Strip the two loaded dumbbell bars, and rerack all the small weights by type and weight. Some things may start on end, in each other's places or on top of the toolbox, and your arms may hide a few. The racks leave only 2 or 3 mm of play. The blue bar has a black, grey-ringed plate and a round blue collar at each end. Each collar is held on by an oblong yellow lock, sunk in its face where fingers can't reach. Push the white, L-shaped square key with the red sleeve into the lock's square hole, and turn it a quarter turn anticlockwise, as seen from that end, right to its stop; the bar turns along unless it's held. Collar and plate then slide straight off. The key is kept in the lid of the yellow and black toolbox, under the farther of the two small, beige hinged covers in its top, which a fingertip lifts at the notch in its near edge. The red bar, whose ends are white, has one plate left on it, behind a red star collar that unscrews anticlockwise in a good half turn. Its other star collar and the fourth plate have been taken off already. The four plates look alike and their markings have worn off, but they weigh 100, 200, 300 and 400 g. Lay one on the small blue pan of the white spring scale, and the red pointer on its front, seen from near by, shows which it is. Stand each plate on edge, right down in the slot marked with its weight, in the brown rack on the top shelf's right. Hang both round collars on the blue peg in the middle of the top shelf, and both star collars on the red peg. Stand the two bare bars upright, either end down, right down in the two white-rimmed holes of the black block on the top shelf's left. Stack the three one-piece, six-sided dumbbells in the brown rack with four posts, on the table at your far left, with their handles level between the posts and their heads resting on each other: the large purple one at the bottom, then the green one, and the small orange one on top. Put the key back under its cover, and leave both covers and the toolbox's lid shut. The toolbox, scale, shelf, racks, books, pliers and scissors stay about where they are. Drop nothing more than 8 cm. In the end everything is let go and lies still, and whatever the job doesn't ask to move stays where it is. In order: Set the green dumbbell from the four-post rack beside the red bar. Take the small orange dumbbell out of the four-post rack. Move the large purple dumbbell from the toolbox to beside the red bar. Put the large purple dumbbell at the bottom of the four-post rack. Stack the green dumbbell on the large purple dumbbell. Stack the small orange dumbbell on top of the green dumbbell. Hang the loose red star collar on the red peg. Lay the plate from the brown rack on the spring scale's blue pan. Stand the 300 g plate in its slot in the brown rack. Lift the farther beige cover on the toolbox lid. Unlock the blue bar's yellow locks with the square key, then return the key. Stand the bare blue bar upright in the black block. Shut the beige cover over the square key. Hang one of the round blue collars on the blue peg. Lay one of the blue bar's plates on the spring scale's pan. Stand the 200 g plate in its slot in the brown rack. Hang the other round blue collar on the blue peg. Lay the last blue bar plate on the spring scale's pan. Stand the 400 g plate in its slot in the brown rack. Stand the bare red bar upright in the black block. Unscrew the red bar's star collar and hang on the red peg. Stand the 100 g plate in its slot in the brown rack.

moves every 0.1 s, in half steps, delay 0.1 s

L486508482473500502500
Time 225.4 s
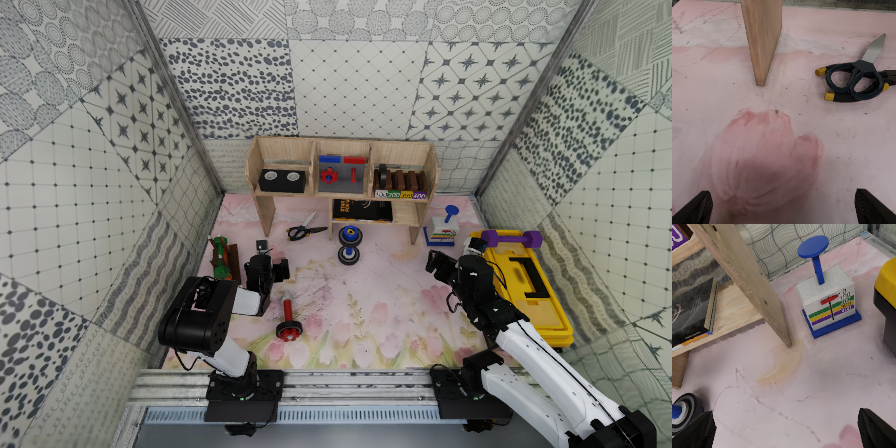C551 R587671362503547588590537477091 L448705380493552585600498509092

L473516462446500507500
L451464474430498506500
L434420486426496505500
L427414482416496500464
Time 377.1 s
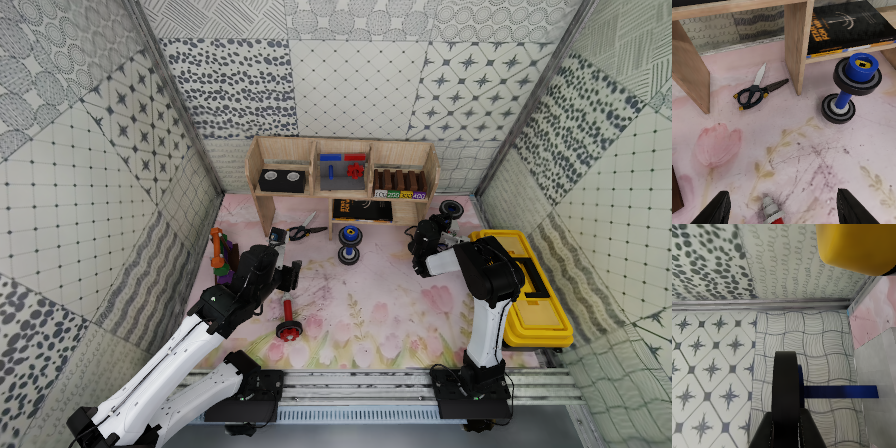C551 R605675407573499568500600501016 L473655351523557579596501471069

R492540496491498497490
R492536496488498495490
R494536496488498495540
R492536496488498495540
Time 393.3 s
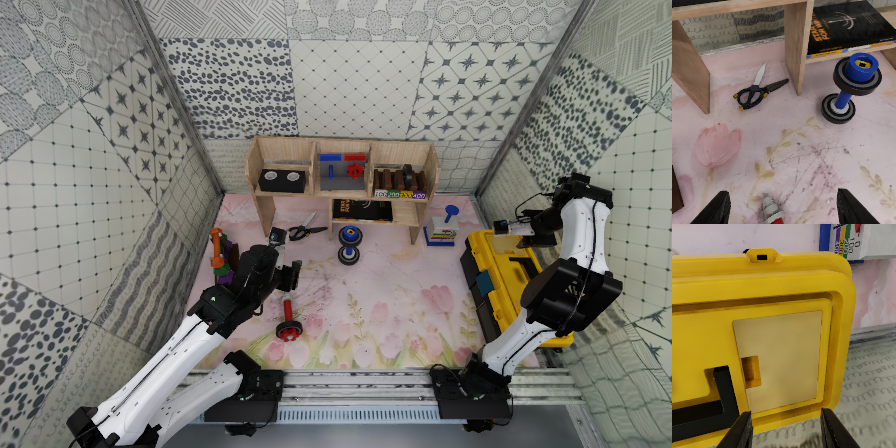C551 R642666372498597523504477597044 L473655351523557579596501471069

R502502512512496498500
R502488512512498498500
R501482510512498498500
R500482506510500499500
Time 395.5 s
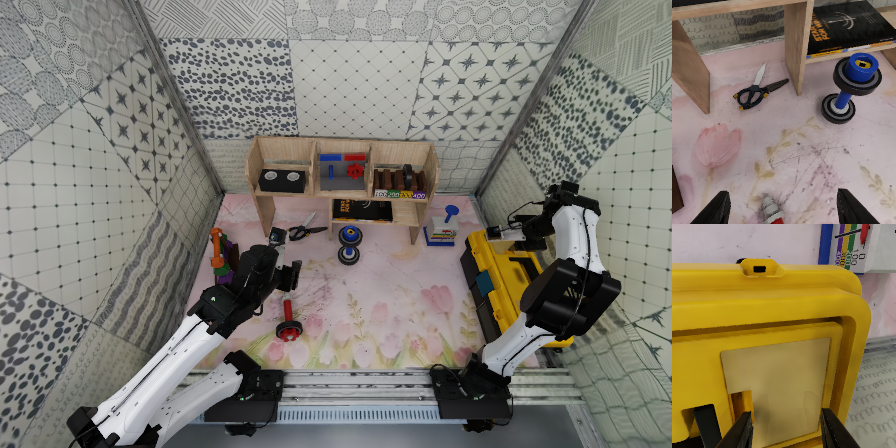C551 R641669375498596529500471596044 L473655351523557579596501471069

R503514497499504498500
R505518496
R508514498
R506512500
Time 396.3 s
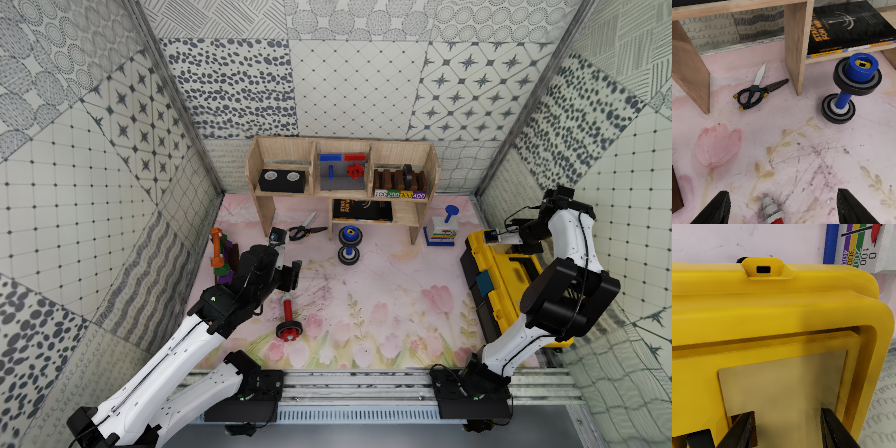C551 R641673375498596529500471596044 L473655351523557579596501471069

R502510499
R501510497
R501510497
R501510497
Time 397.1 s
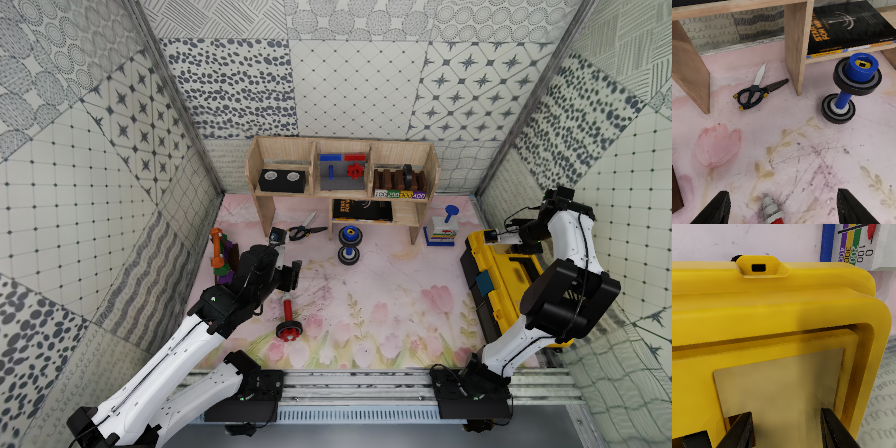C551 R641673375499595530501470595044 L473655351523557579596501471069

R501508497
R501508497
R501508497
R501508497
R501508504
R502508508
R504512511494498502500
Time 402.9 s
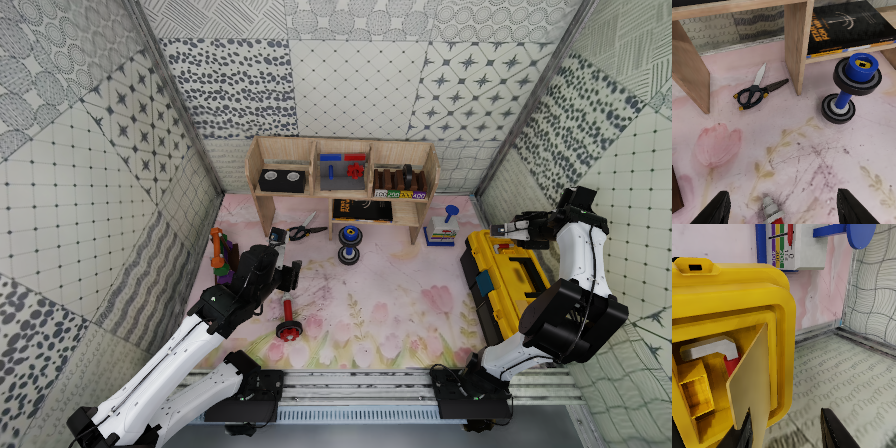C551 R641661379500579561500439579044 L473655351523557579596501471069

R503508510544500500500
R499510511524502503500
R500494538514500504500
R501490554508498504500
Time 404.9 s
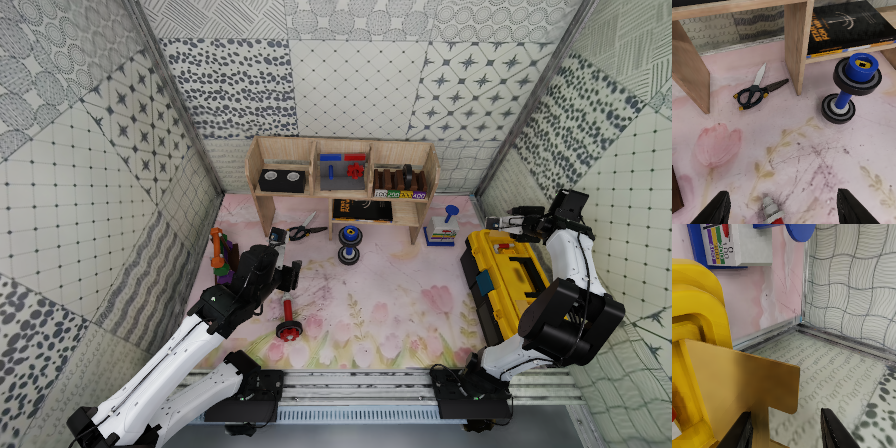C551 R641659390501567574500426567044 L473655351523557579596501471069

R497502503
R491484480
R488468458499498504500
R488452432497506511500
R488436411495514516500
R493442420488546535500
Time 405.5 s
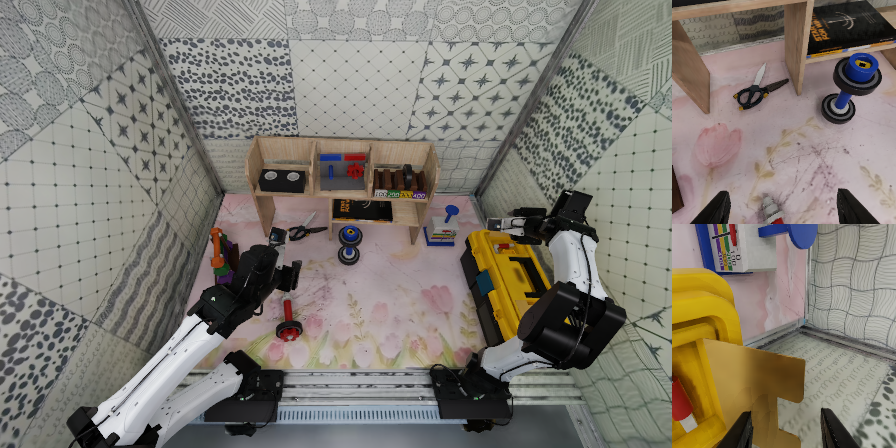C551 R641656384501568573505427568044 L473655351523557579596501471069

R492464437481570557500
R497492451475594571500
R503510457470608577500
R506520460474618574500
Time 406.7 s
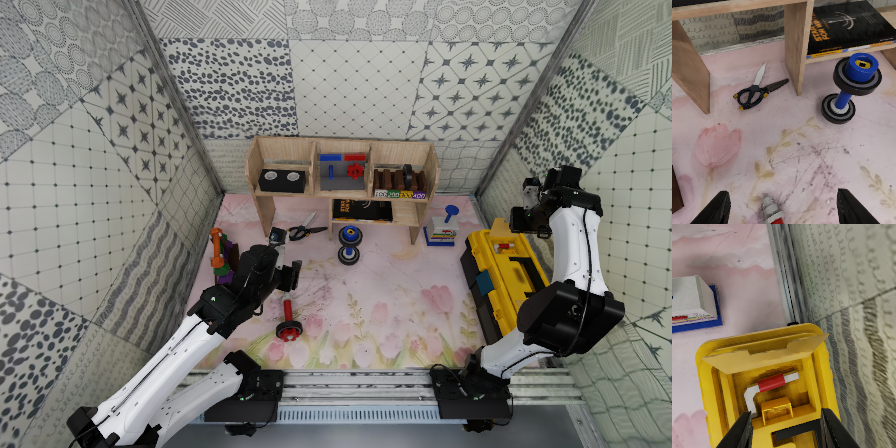C551 R640653377526587542595485472044 L473655351523557579596501471069

R519516469516636516478
R520516470522636510488
R522514470526634502500
R519520469528628495500
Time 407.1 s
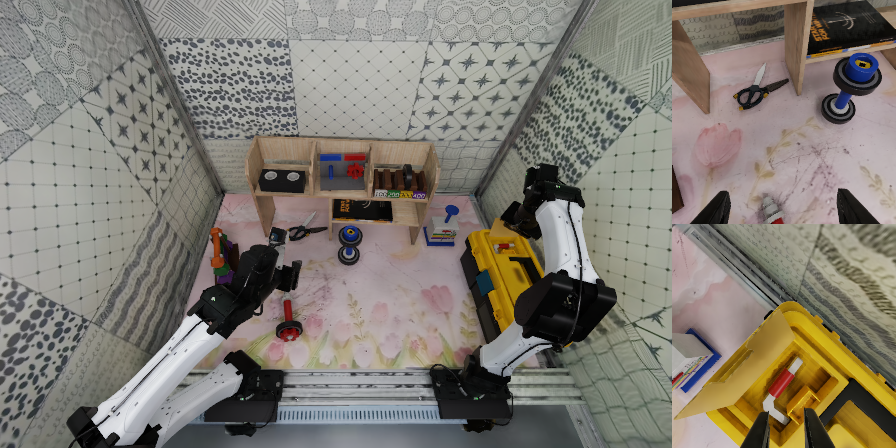C551 R640657377538588527561498421023 L473655351523557579596501471069

R519526469529622491500
R515534474521596487500
R512544477513570487500
R514548485505544488500
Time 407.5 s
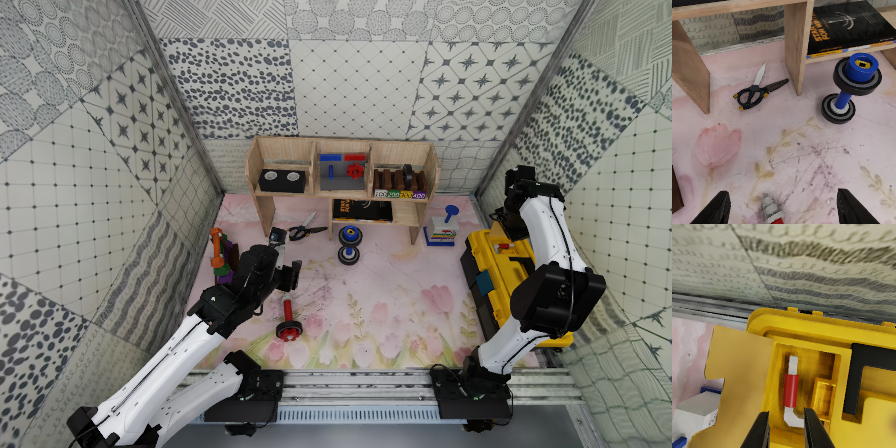C551 R639662377550585515509512401023 L473655351523557579596501471069

R515546493502526487500
R518536496500514487500
R516530493496508489500
R516518491494506489500
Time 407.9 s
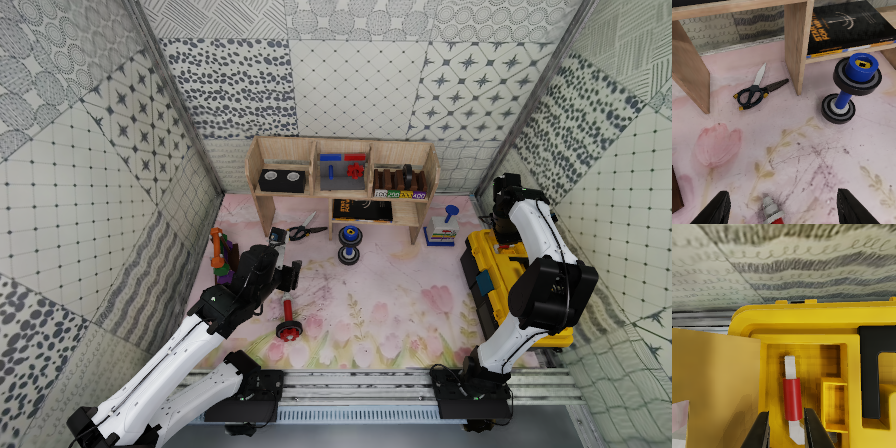C551 R639669378552584513500516401023 L473655351523557579596501471069

R515510487492504488500
R515506481490504489500
R513506477488502489500
R513506475488502489500
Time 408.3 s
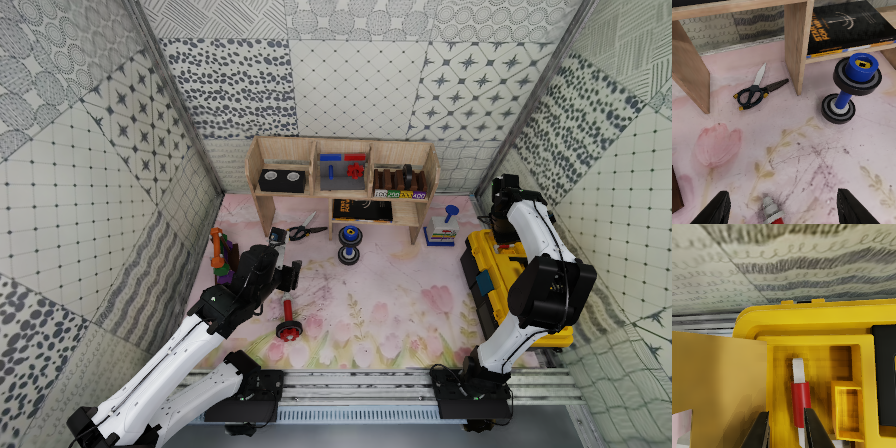C551 R640670379553584514499518402023 L473655351523557579596501471069

R513506475488502489500
R510502480489502493500
R508496487494500494500
R503496491
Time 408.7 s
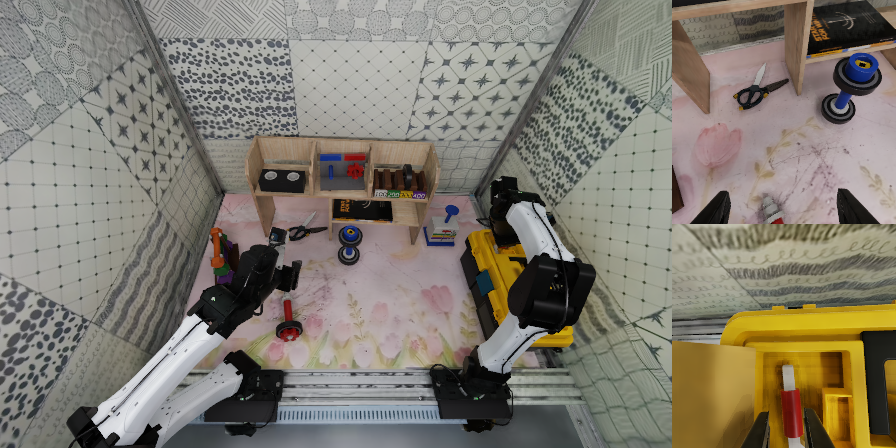C551 R641671378556582511498515401023 L473655351523557579596501471069

R502498493
R501498496
R499498496
R497496499
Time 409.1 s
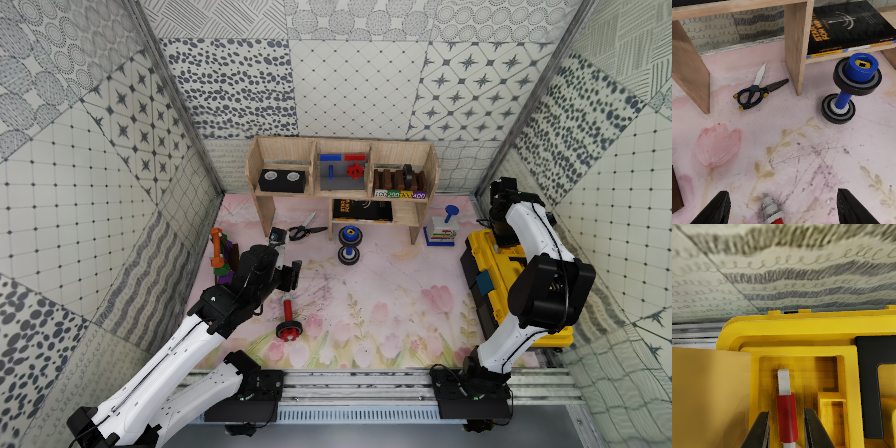C551 R642671377557581510498513401023 L473655351523557579596501471069

R497496499
hold
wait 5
R496492501504494501500
R495486504508488499500
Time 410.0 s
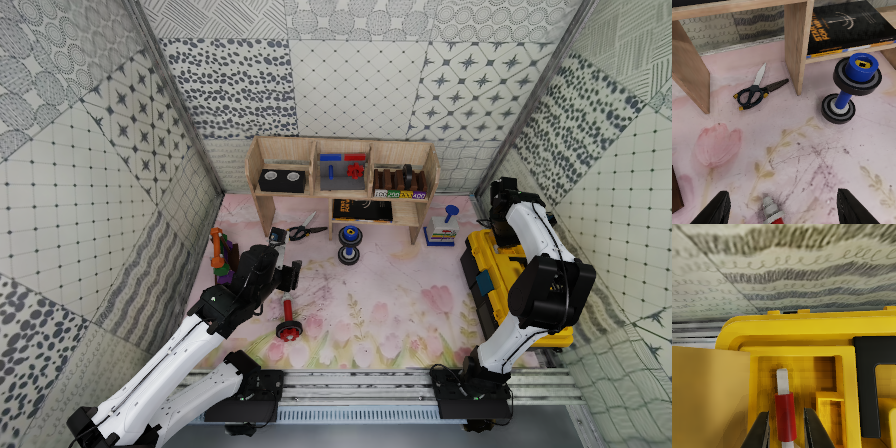C551 R642670376557581510499513401023 L473655351523557579596501471069

R494498506508486499500
R494512515508488499500
R496526520503492503500
R497532522501494504500
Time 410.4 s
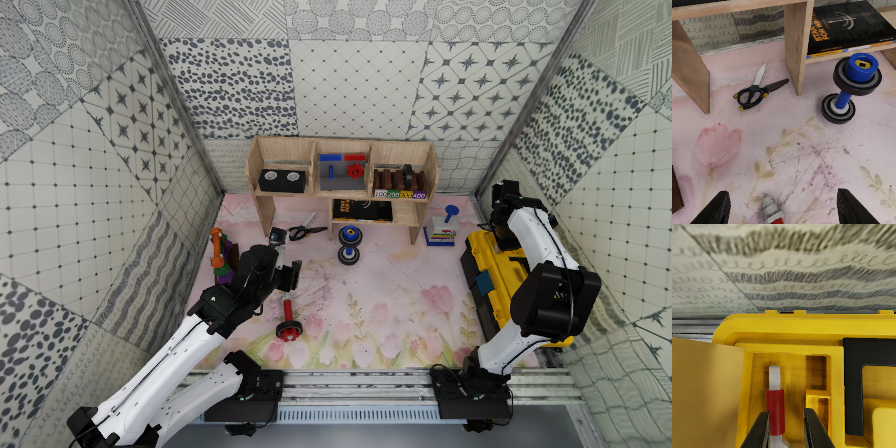C551 R641670374558581513504514401023 L473655351523557579596501471069

R499530521
R498536520499498503500
R498536520
R499538517495500504500
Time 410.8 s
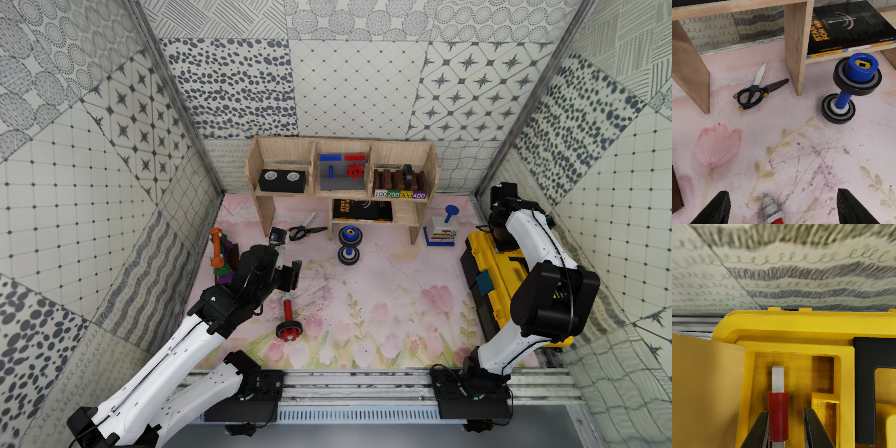C551 R641672375558580515505514401023 L473655351523557579596501471069

R499540517495500504500
R499540515
R499534511
R499532509
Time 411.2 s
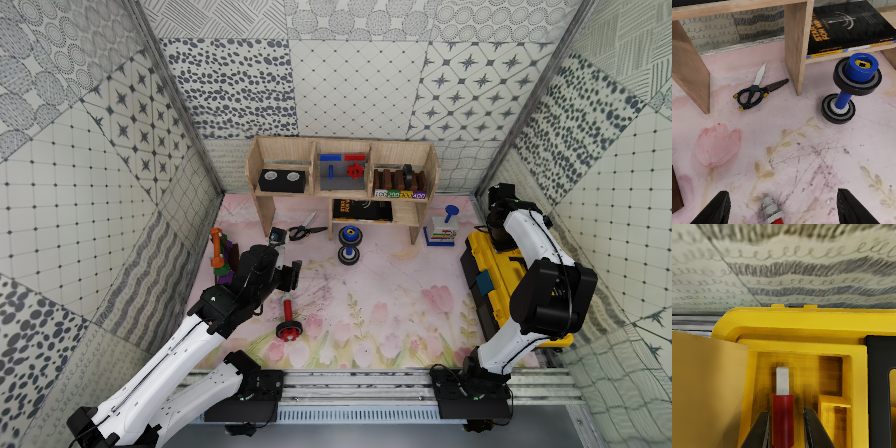C551 R641674377558580515506514401023 L473655351523557579596501471069

R498530507
R498528507495500504500
R498528507495500504500
R498528507495500504500
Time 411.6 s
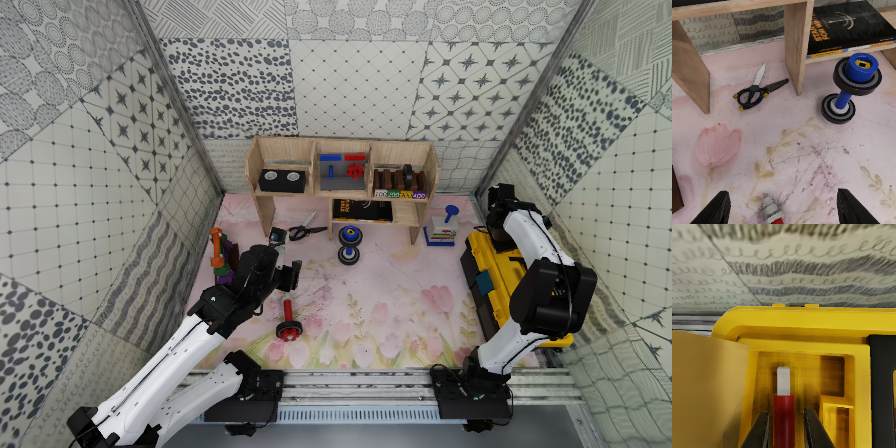C551 R641675377558580515506514401023 L473655351523557579596501471069

R499524504
R499516503
R498506501
hold
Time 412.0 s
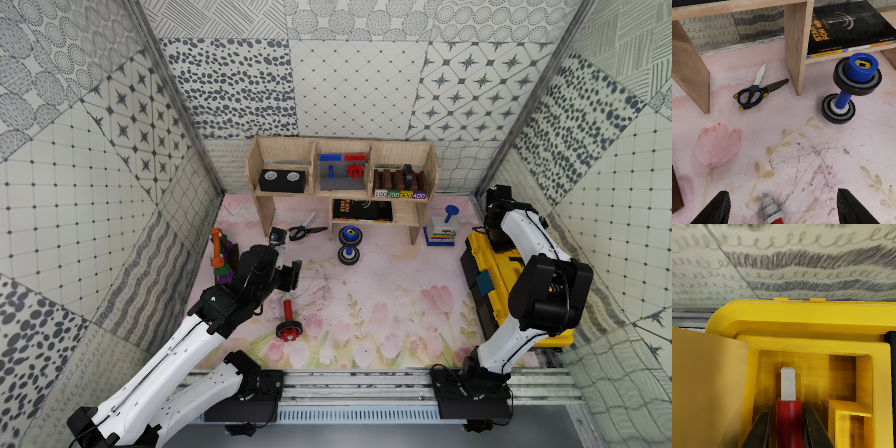C551 R641677378557581514506513401023 L473655351523557579596501471069

hold
R499502498499500503477
R499504496499500503477
R499490498499500503487
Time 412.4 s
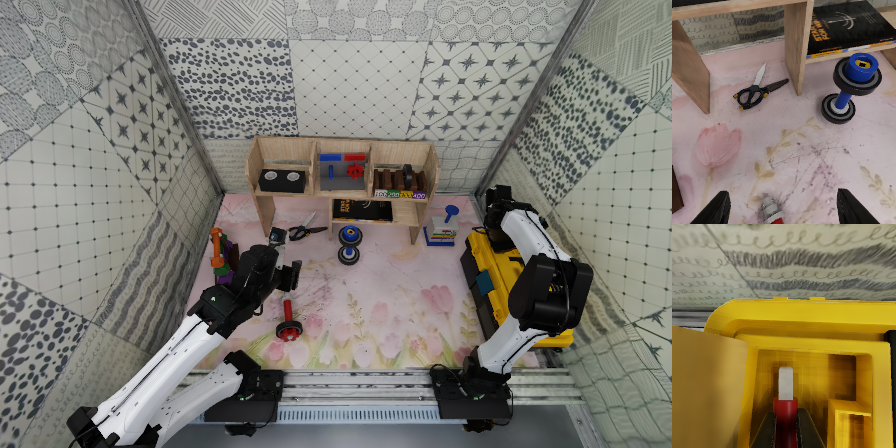C551 R641677378557581514506513401014 L473655351523557579596501471069

R501478502501500502487
R500466500499500503487
R501454502
R506434504
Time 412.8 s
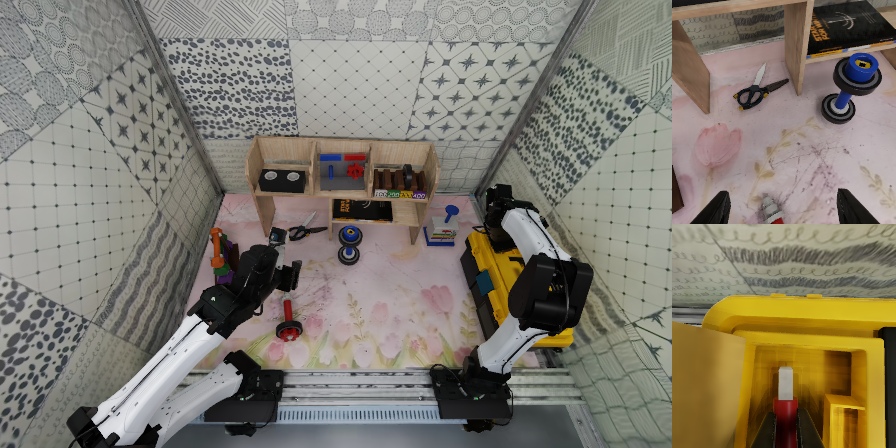C551 R640676377555582512506511401014 L473655351523557579596501471069

R508420504505502496490
R509422501505502496490
R507432496
R506456492
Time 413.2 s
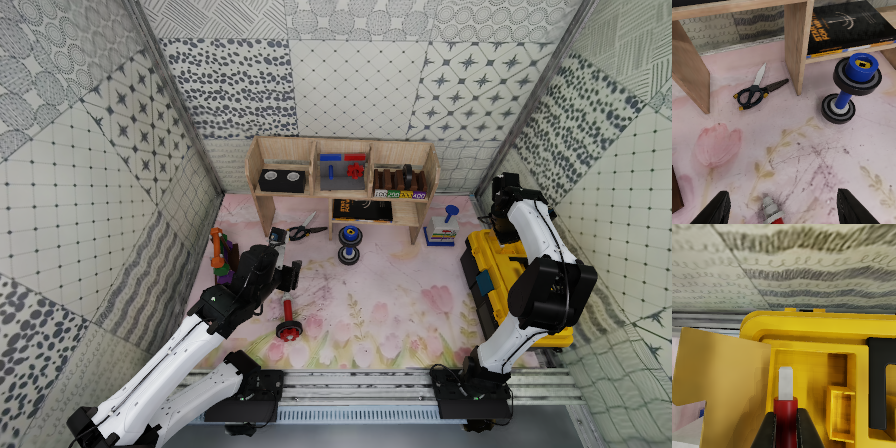C551 R640666379555582514506513401014 L473655351523557579596501471069

R506474494
R507484496
R508482499
R508482504
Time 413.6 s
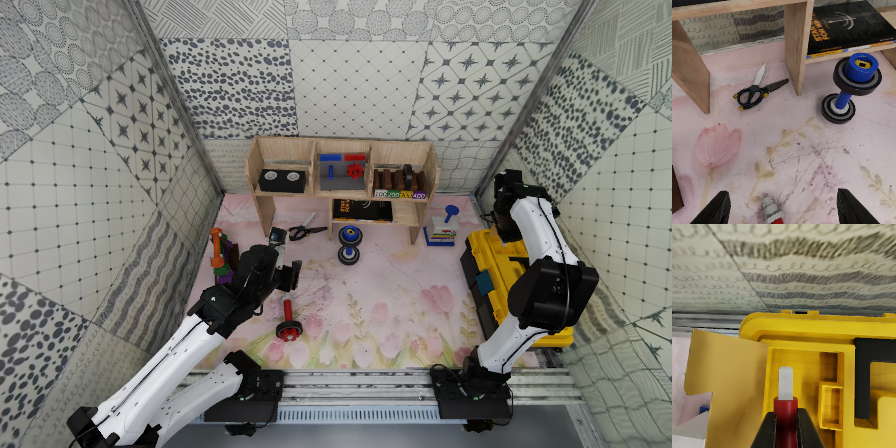C551 R640664378555582513506512401014 L473655351523557579596501471069

R508482504
R508482504
R507486502
R506490500
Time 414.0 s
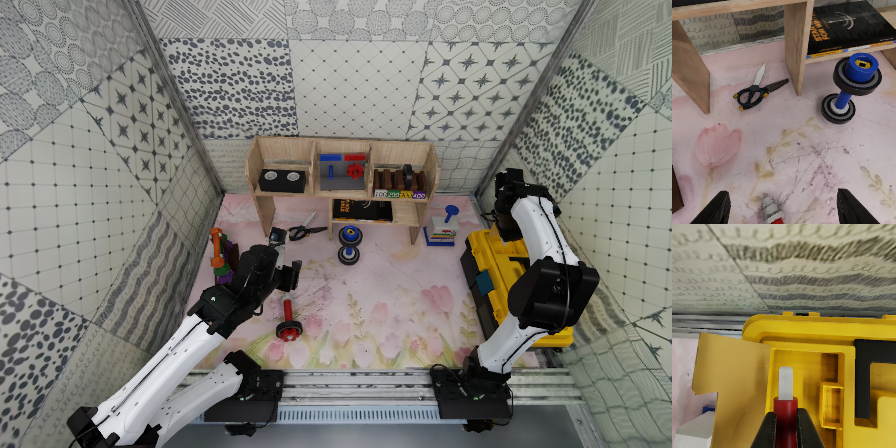C551 R640663378555582514506513401014 L473655351523557579596501471069

R504494501
R504496501
R502496499
R502496499
hold
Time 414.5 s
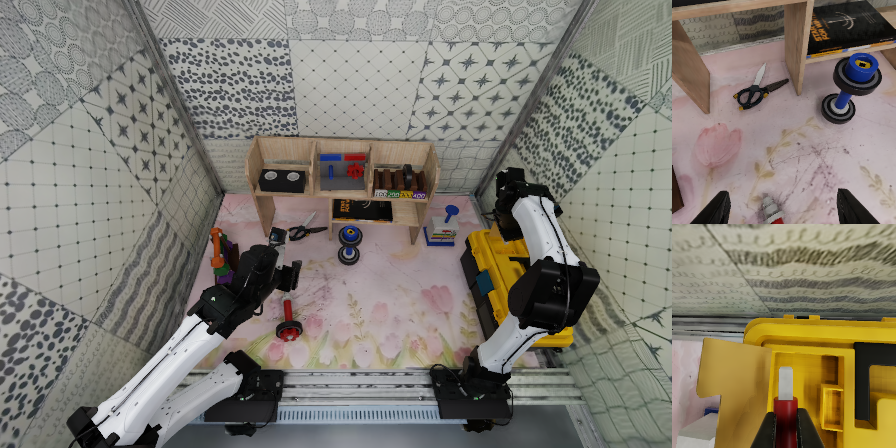C551 R641662378556582514505513401014 L473655351523557579596501471069

hold
hold
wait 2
L540494525510520480500
L579484550521538460500
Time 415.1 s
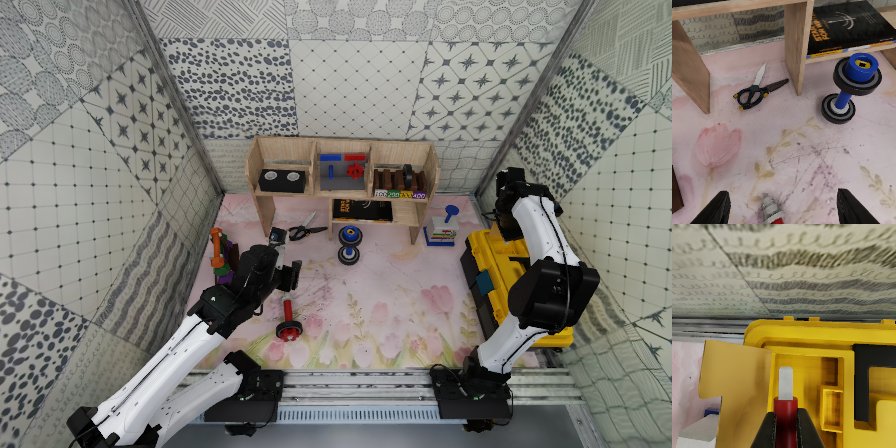C551 R641662378556581514506513401014 L473655352524556579596500471069

L596502568531558448500
L604512574540574443500
L596530568550584448500
L593524558560592451500
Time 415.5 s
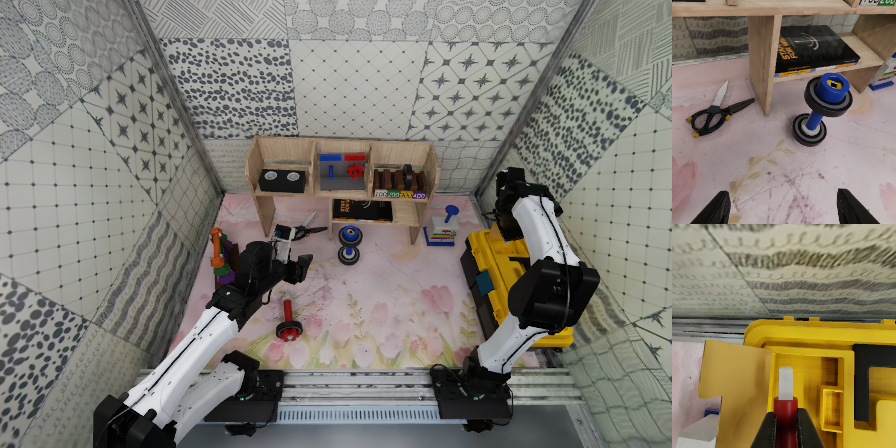C551 R641662378556581514506513401014 L482665363549544575587482454069

L589510555577602458500
L583496555591608462500
L575524562589616465500
L567566562581622470500
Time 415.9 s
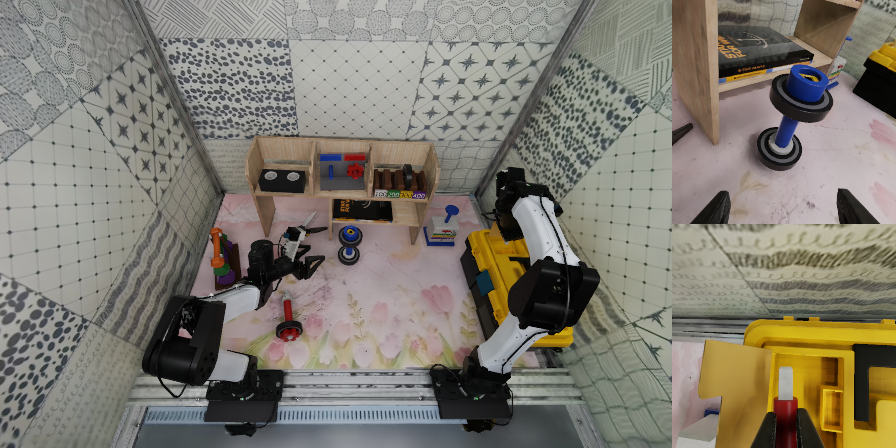C551 R641662378556581514506513401014 L492680375580524555560474424069

L571572569568606476500
L576562559555586482500
L569498519544556488500
L565470492532534494500
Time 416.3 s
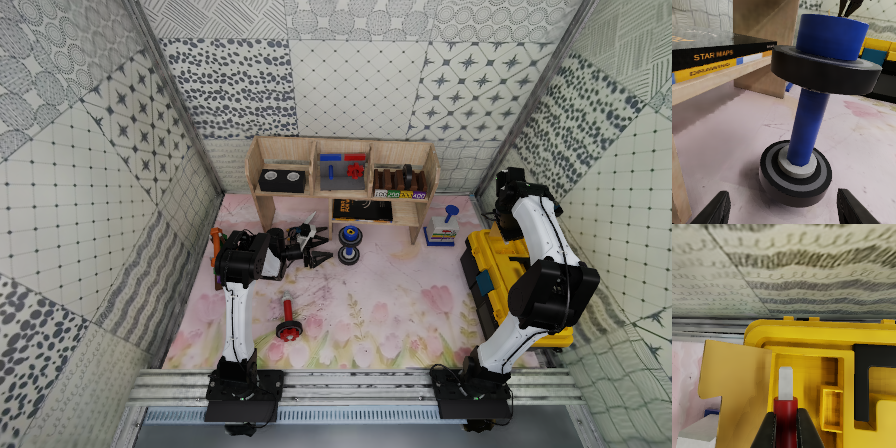C551 R641662378556581514506513401014 L503697392598504518518489402069

L539478471514520498500
L518488479506510498500
L503490491506506498500
L500490494
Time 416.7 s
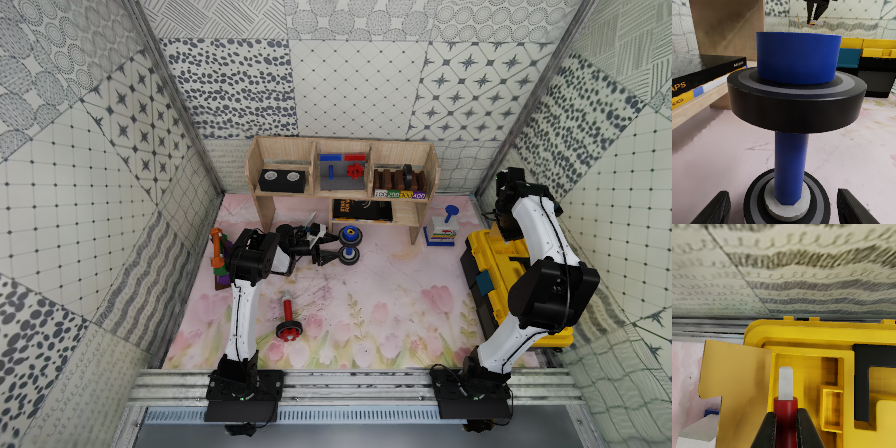C551 R641662378556581514506513401014 L511695390600500508508498400069

L498494494
L499496496
L499496496
hold
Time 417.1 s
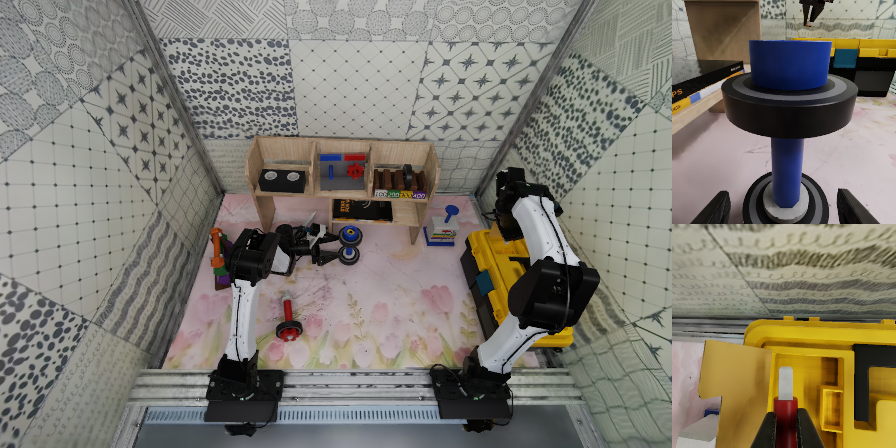C551 R641662378556581514506513401014 L511694389600500506506499400069

hold
hold
hold
hold
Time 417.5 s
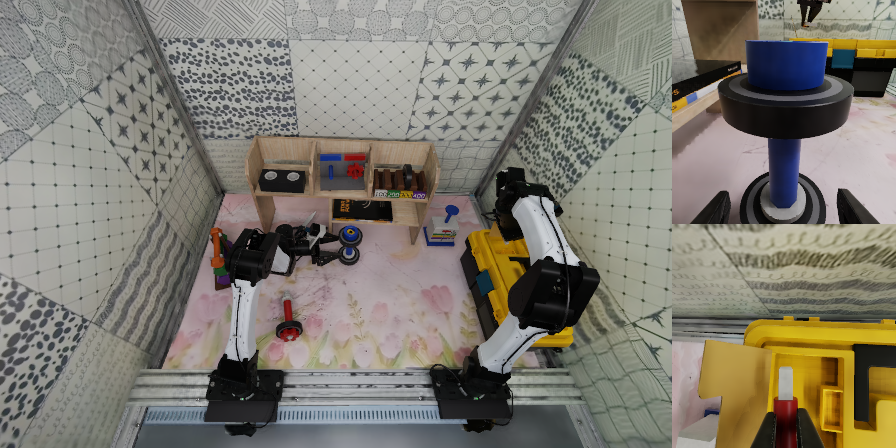C551 R641662378556581514506513401014 L511694389600500505505499400069

L507498502
L514498504500496500500
L528498501
L534498502
L540496500501498502500
L537496503
L528496508
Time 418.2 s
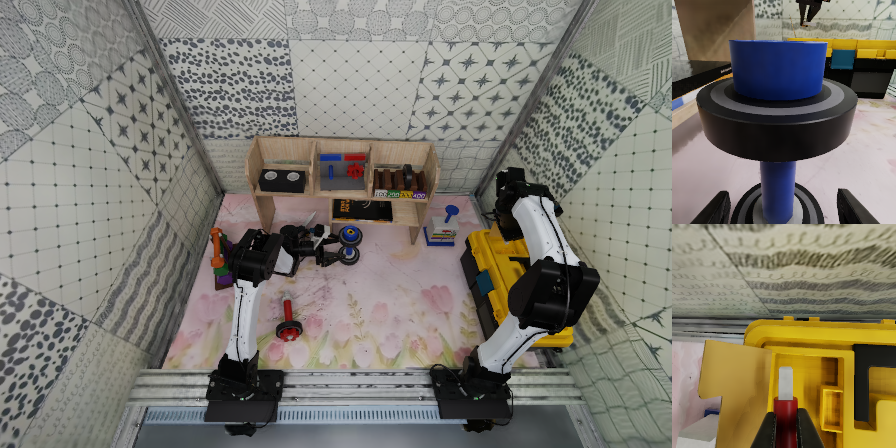C551 R641662378556581514506513401014 L515694388600500505505498400069

L524496509
L523496507
L521496506
L521498506
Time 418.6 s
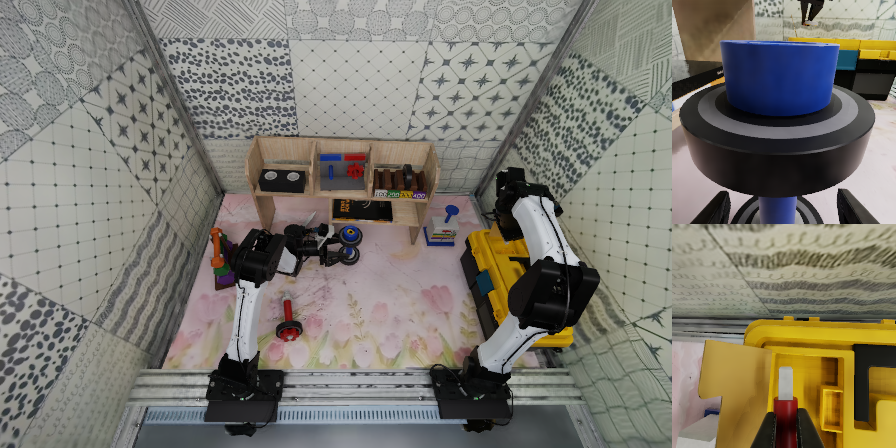C551 R641662378556581514506513401014 L518694388600500505505498400069

L519498506
L517500507
L512500505
L510502505
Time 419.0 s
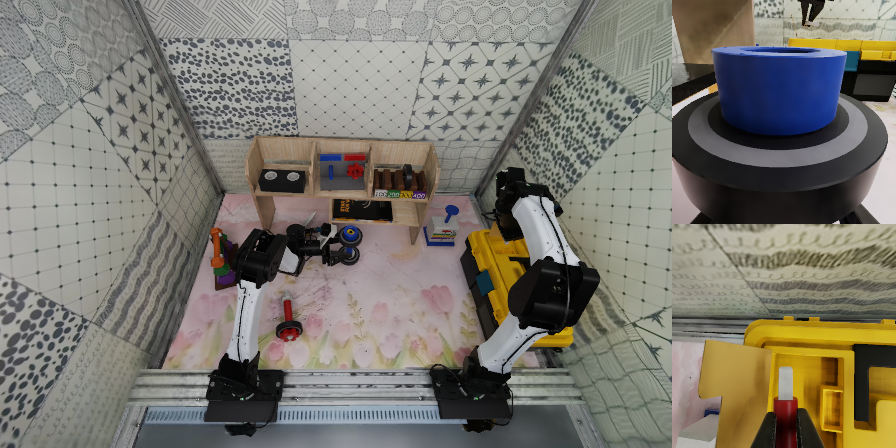C551 R641662378556581514506513401014 L520693389600500506506498400069

L508504504
L508502504
L508502504
L507502502
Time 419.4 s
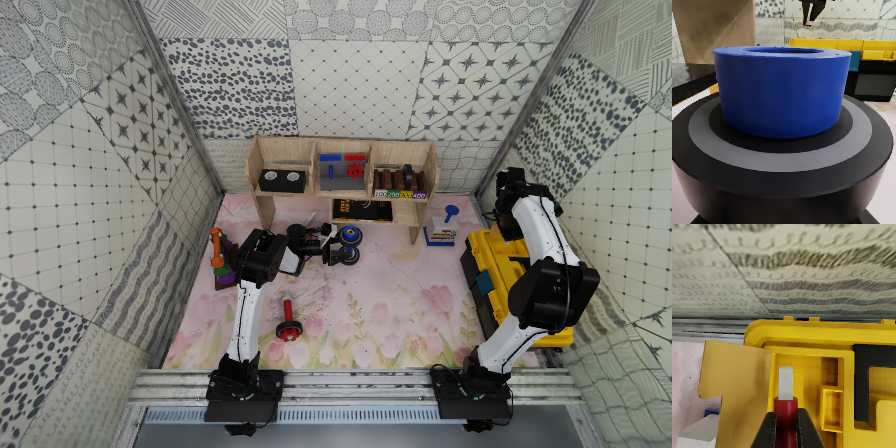C551 R641662378556581514506513401014 L520693389600500506506498400069

L504502501
hold
hold
hold
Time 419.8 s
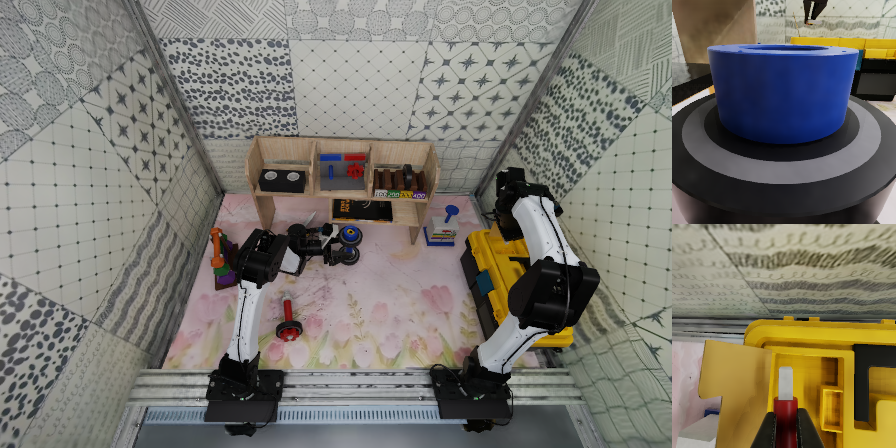C551 R641662378556581514506513401014 L521694389600501507507499400069

L500498500501502497460
L500498500501502497460
L500474500510502497460
L500454500515502495470
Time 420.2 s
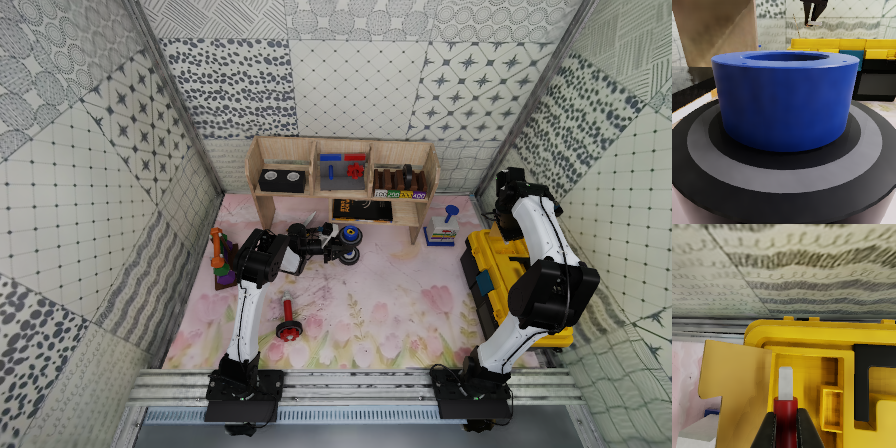C551 R641662378556581514506513401014 L521693389600500507507500400027

L500440500519502494477
L501424502521500493477
L499400498521500493477
L499378496523500493490
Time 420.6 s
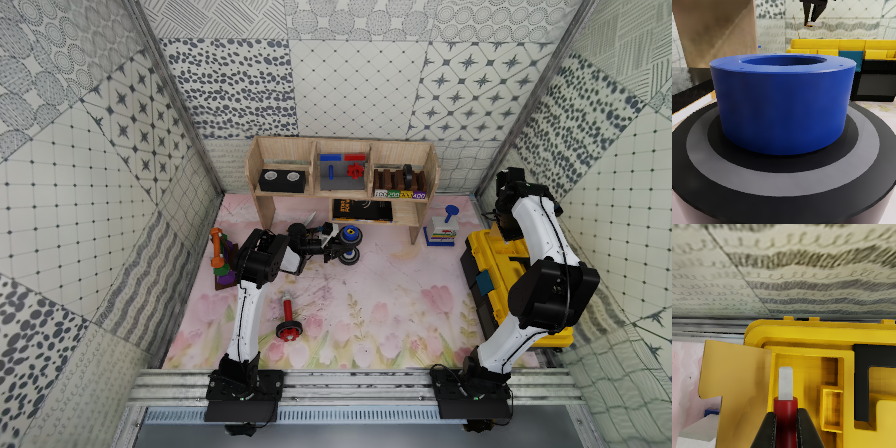C551 R641662378556581514506513401014 L521692390600501507507498400024

L499384498523502493490
L501392502527502491490
L501408502529502491490
L501416502529502491490
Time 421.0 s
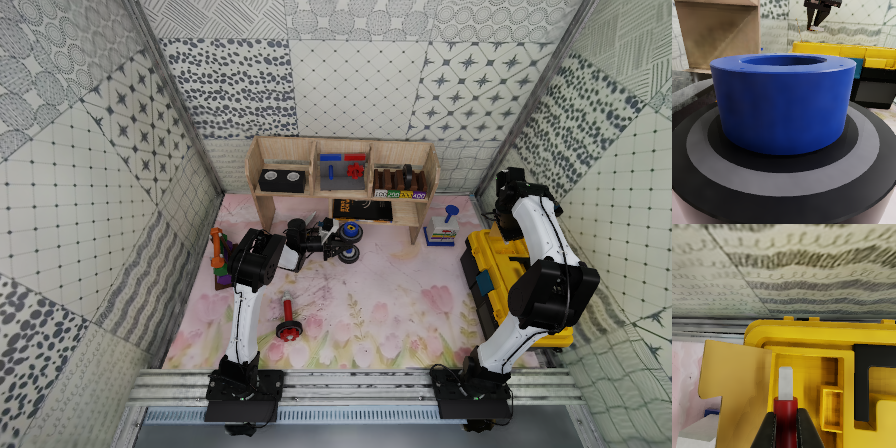C551 R641662378556581514506513401014 L521689389600503507507494400024

L501414502532502489490
L501410502534502489490
L503410501536502488490
L503412501536502488490
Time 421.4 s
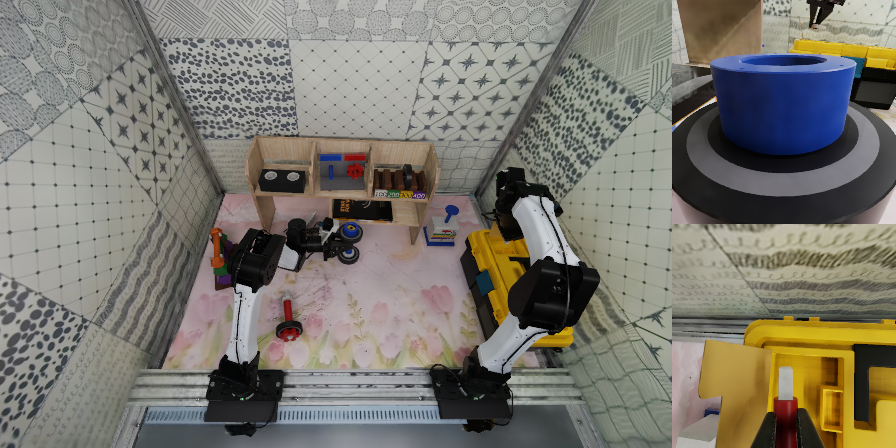C551 R641662378556581514506513401014 L521688389600503508508493401024

L503420501532502489490
L501440502529502491490
L501464502519502494490
L501484502511502496490
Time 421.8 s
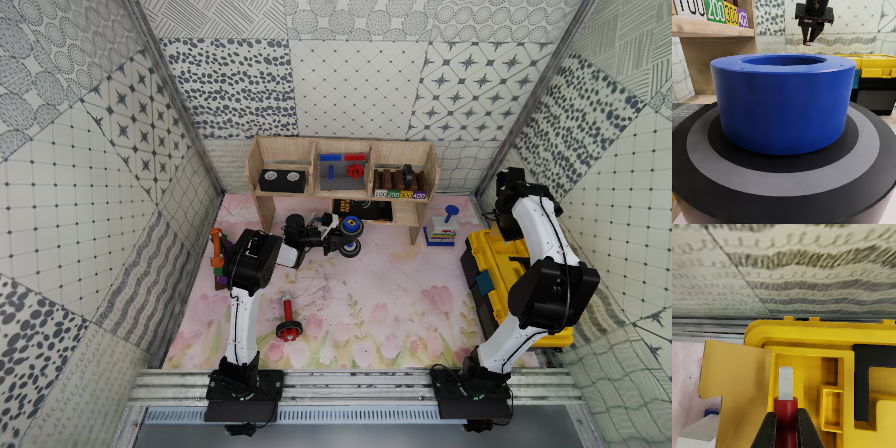C551 R641662378556581514506513401014 L521679389600499507507504400024

hold
L499502504
L500506506
L500508506
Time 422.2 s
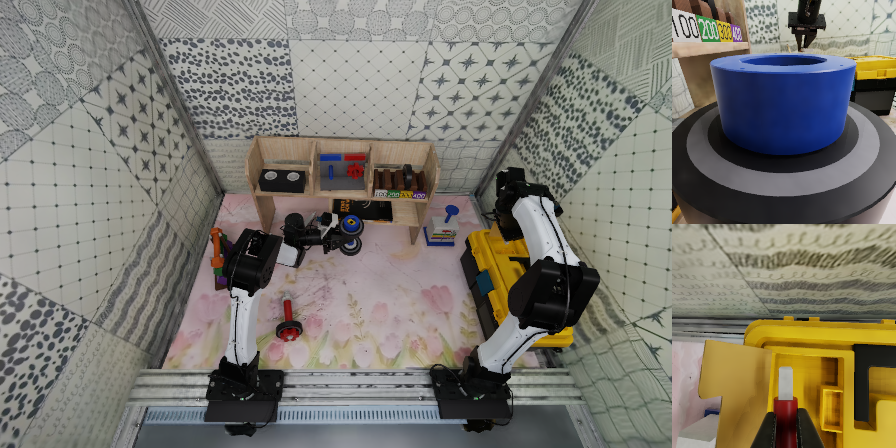C551 R641662378556581514506513401014 L521677389600497504505508400024

L499510504
L499510504
L499510504
R467496490506488511490 L491496499518486503490
R436492477513478521490 L483482493539472504490
R392488451517462532490 L470466472564458509490
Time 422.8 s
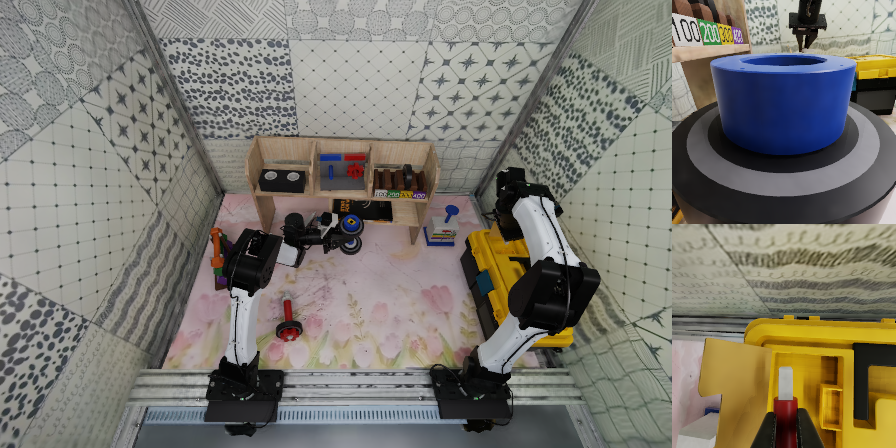C551 R639662376554583516508514401014 L520677389600497509510513401024

R360484438521448539490 L460444456582452513490
R346486432522440541490 L457430447591452521490
R345492431522436541490 L457430447593452527490
R345498431520434542490 L457444445586454533490
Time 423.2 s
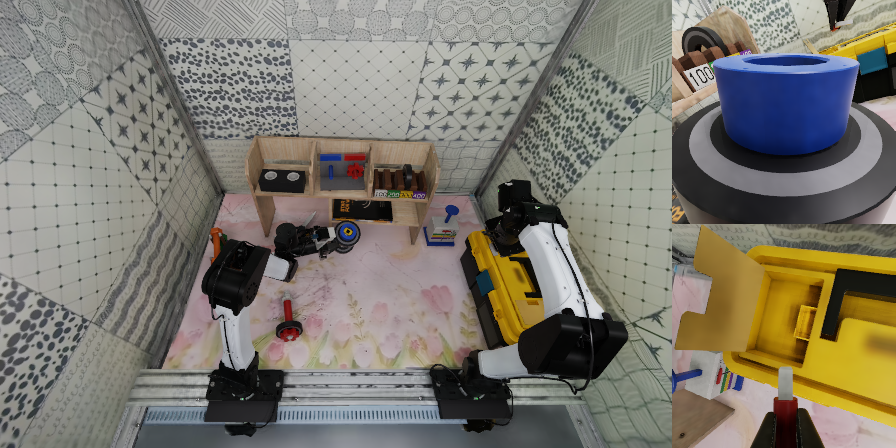C551 R621657364535587535525528407014 L515669381596498528526545414024

R345498431517430541490 L455460445580454539490
R344494433517426541490 L454474448572456546490
R345492431517422541490 L452478448569456551490
R344490429519418538490 L453474446567460552490
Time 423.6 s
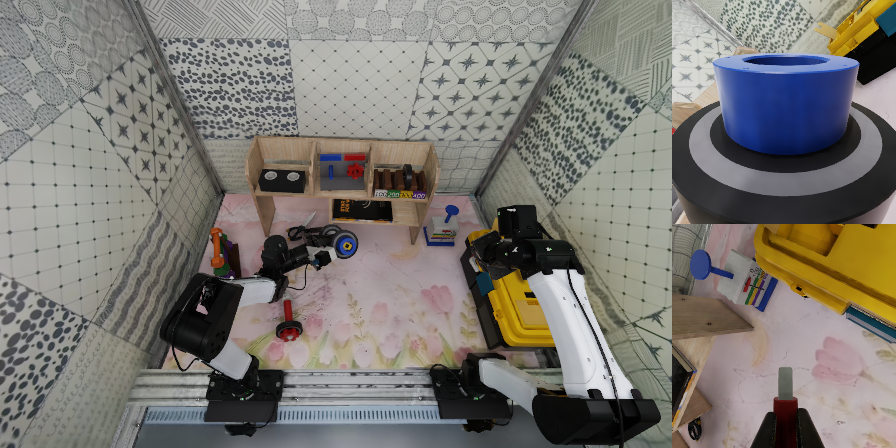C551 R596652350500583555550548428014 L508657369587498548529582451024

R344488427521414537490 L454470443565462552490
R342482427521408537490 L462450443564470542490
R342476429523406539490 L471430444562474535490
R341468430526402540490 L477446461550480530490
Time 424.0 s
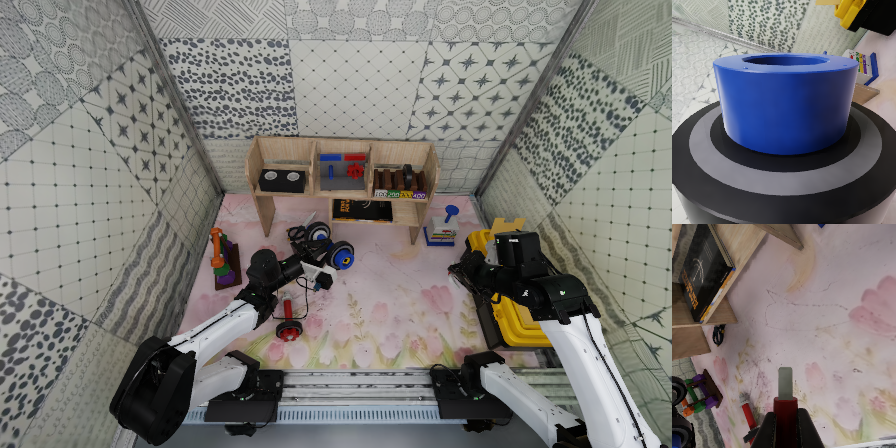C551 R577649338467575557564562456014 L503647359580497559518597482024

R342464427528398541490 L479470475538480527490
R340464428526396542490 L486498496521484520490
R341462430525396544490 L492510509509488514490
R351478429517402539490 L497508509506494506490
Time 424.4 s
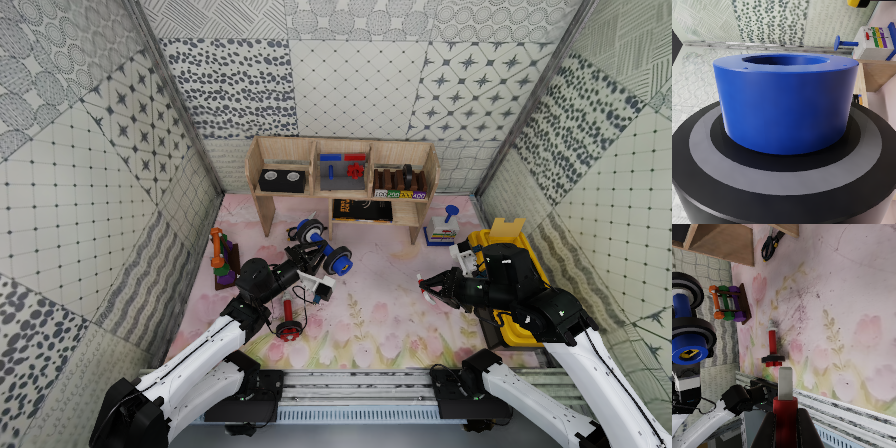C551 R555646326430561538564577496014 L501641353577494564507600500024

R363494429509410533490 L498496507507496502490
R388488442509428529490 L501488504508500499490
R412472455511442528490 L501484502510500497490
R445466474512464525490 L501484502510500497490
